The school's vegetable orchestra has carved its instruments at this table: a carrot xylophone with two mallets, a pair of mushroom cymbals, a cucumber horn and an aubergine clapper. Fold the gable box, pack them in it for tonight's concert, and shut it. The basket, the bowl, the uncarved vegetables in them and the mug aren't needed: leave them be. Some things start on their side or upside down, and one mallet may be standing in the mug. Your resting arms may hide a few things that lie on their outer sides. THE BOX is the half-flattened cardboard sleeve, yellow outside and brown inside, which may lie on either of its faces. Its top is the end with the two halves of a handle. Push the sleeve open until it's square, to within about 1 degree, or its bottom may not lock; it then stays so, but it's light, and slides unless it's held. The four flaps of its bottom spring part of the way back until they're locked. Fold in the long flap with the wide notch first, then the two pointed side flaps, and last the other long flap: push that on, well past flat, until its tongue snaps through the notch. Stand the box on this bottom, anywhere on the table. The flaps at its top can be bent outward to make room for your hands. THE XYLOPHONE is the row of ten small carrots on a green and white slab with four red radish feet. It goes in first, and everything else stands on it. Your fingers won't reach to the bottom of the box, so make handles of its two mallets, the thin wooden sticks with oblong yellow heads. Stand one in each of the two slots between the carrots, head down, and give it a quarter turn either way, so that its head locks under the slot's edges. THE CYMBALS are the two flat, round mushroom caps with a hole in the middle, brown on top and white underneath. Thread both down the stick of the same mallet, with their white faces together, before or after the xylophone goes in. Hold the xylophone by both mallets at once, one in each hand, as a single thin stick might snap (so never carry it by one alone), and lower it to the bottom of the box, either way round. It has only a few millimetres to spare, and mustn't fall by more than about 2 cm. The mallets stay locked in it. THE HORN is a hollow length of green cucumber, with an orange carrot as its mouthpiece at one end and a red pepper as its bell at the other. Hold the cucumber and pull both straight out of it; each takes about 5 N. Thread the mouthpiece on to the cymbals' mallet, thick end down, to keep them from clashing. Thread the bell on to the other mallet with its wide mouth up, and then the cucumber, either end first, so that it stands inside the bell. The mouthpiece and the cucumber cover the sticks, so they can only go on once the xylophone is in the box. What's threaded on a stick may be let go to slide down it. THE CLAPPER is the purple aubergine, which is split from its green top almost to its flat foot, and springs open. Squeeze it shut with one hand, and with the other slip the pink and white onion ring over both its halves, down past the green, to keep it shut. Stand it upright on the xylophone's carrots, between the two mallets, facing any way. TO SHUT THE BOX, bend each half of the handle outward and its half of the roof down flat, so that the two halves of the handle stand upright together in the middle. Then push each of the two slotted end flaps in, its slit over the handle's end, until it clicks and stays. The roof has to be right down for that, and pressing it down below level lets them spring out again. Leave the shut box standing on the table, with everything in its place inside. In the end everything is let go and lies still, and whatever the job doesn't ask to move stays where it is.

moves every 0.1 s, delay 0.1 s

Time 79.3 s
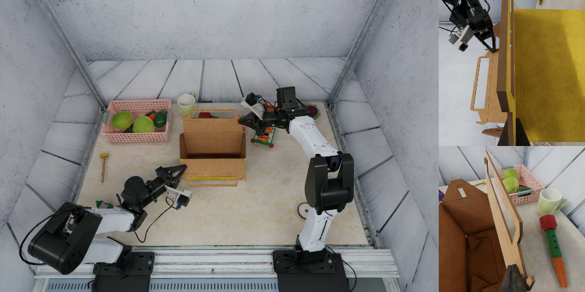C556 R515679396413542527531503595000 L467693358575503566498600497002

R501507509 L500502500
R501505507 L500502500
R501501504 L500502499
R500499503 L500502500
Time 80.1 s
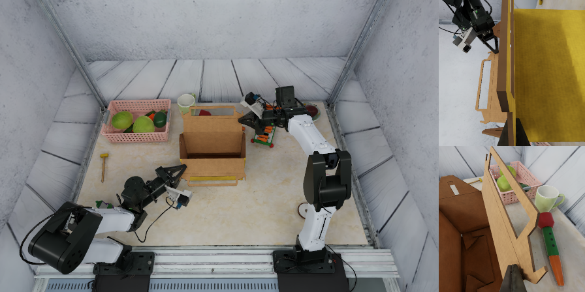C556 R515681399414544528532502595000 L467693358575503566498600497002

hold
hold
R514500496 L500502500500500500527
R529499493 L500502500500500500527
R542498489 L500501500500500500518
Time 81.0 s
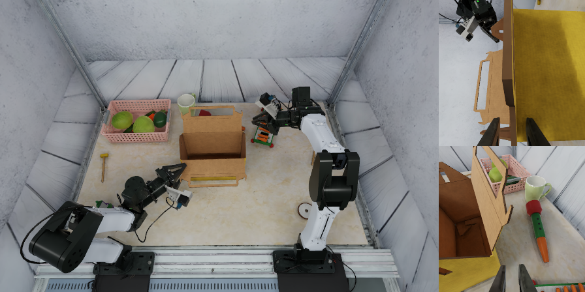C556 R529683399417546531536502593026 L467694358575505566498600495028

R512503495485509496540 L470498497
R509509497484510495540 L466497495
R507514498482512495528 L466495493
R507517500481513494511 L468498489501505500500
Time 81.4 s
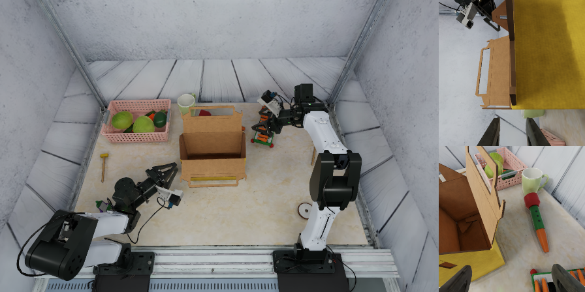C556 R532682400421552533542507590084 L457694359572504569499600496028

R506517500481513495500 L471500489500505501500
R506518502480515494500 L473502490496505499508
R505519502479517493500 L473503491493504497508
R506520503479520492500 L475507496487500494505
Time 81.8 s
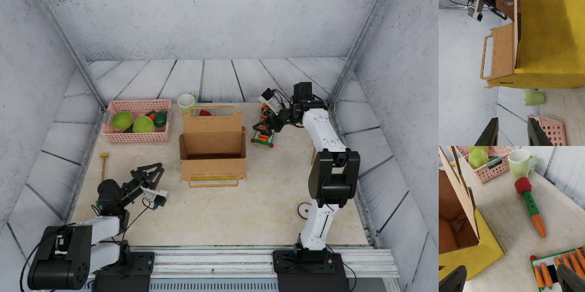C556 R534685402428560535553515583091 L446693358571503570499600497031

R507521502479522492500 L480509500482498491500
R508522503479523492500 L484510503479496489500
R509522504480524491500 L481509508478492488500
R509522505481525491500 L479507510478490487500
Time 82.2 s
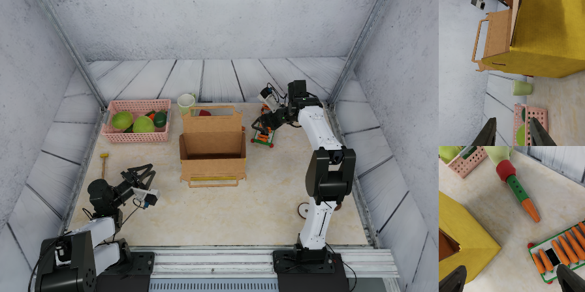C556 R536690405440571537569522569091 L437696358568508573506599484035

R510522503482525491500 L477507511478488487500
R511521503484526491500 L475508512477487487500
R511521504485527491500 L474508513477486487500
R512521504486528491500 L473508513478485487500
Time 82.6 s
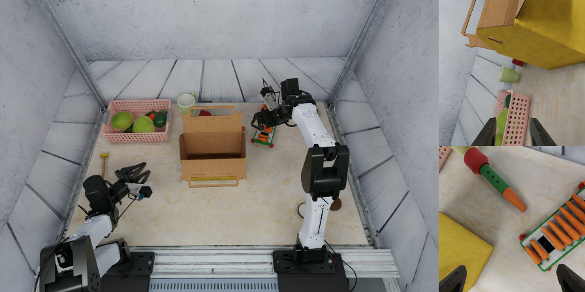C556 R538696409457582539586524546091 L430699361560518578521591464035

R512521505487528491500 L473509512478484487500
R512521504489528490500 L473509511479484487500
R513520505490529490500 L473509512479484487500
R513520504492529490500 L472509512479483487500
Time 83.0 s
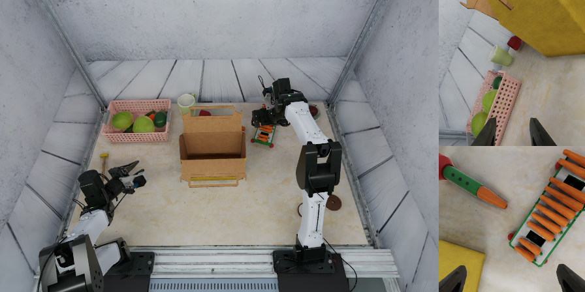C556 R540701413472588539595520524091 L424701363551527582535581452035

R513519505494529490500 L472509512479483487500
R514519504495529489500 L472508511480482487500
R515518506497530489500 L472508510480482488500
R515517506499530489500 L472508510481482488500
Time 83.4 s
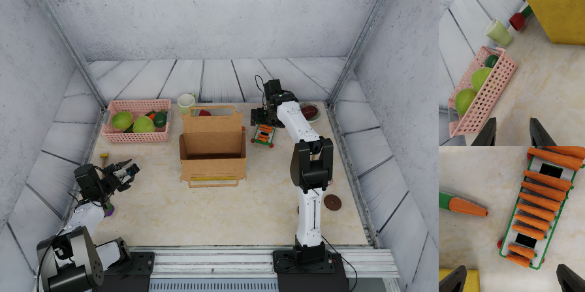C556 R543707417492592539599511495091 L415705367540539583554563444035

R516518505500530489500 L472508510481481488500
R513512501500522491500 L471508510481481488500
R510506498499515494500 L471508510482480489500
R508501496499509496500 L471507510482480489500
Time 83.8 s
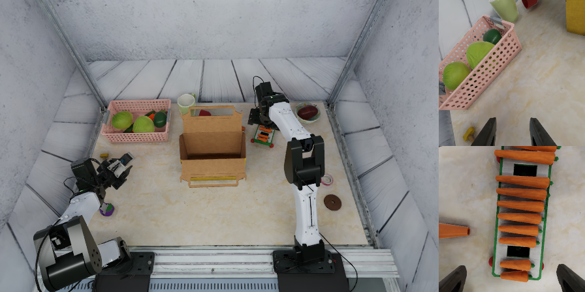C556 R545712420509591539596503473091 L408708370531551580569546444035

R506499496499505497500 L471507509482479490500
R505501495498504497500 L471507509483479490500
R504502494498503497500 L470507508483479490500
R503502495498502498500 L470508508483478490500
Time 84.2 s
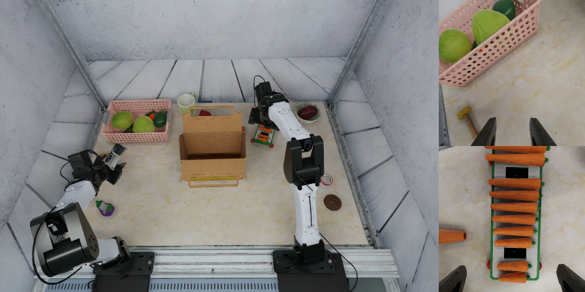C556 R546712420512591539595501468091 L400711374521563575582530452035

R501502496 L470508508483478491500
R500502497 L470507508483478491500
R499501498 L470508507483478492500
L469508506483477492500
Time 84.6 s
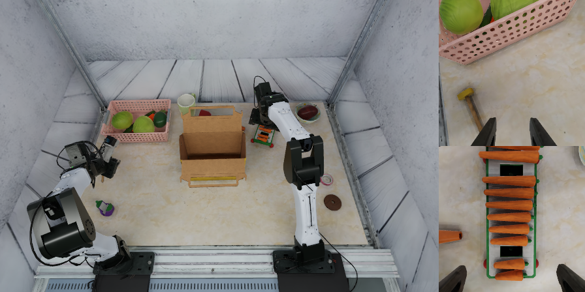C556 R547712419514591538594499466091 L392714378513573567593515466035

L470508505483477493500
L470508505483476493500
L470508504483476493500
L472508503484477494500
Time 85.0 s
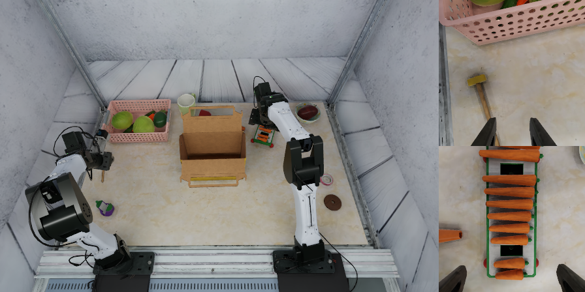C556 R547712419514591538594499467091 L384716381505582557598506482035

L475508501486479495500
L479507499487482496500
L485504497491488497500
L486502498492490498500
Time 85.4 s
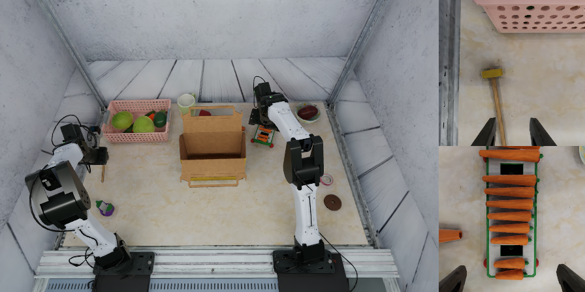C556 R547712419514591538594499467091 L377719383499589546600501500035

L488501498493491498500
L487501501494491498500
L487502501494491498500
L487502500494491498500
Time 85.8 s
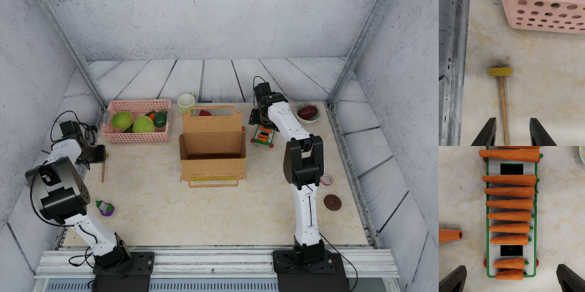C556 R547712419514591538594499467091 L374720384497592540600499509035

L487502500494491499500
L490500499495493499500
L493499498496495499500
L494499498497496499500
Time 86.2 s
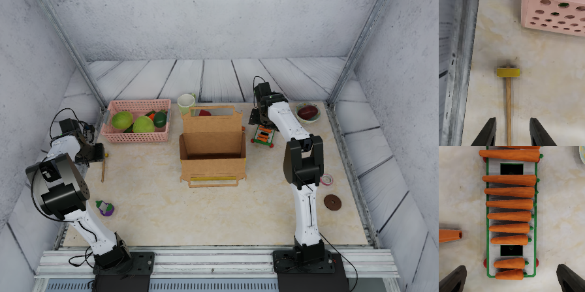C556 R547712419514591538594499467091 L372721385496593535599499516035

L495499498498497500500
L495499499
L495499499
L496498500
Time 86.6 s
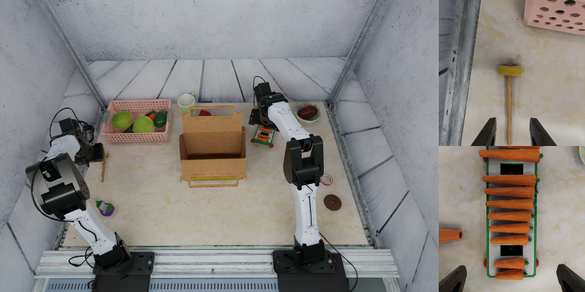C556 R547712419514591538594499467091 L372721384495594534598499517035

L497499500
hold
hold
hold
